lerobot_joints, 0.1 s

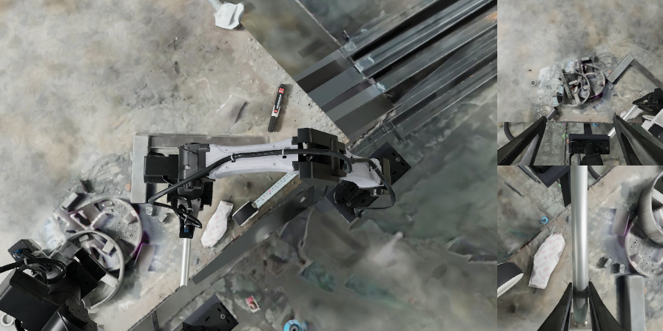R joints 50 128 111 -64 -25 -85, 247 103 84, -23 38 -89, 69 71 12, 20. L joints 13 78 99 -84 6 12, 280 348 305, 48 1 -88, 0 -100 -1, 92. Camera 91 57 1210, 13 -12 -99, -66 -76 0
{"right_j1.pos": 49.9, "right_j2.pos": 127.9, "right_j3.pos": 110.5, "right_j4.pos": -64.1, "right_j5.pos": -24.6, "right_j6.pos": -85.2, "right_grip.pos": 22, "left_j1.pos": 12.7, "left_j2.pos": 77.8, "left_j3.pos": 99.1, "left_j4.pos": -83.6, "left_j5.pos": 5.8, "left_j6.pos": 12.0, "left_grip.pos": 100}

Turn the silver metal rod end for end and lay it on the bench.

{"right_j1.pos": 48.7, "right_j2.pos": 118.4, "right_j3.pos": 100.5, "right_j4.pos": -57.2, "right_j5.pos": -23.4, "right_j6.pos": -68.7, "right_grip.pos": 0, "left_j1.pos": 7.7, "left_j2.pos": 79.1, "left_j3.pos": 99.3, "left_j4.pos": -84.4, "left_j5.pos": 2.3, "left_j6.pos": 4.6, "left_grip.pos": 57}
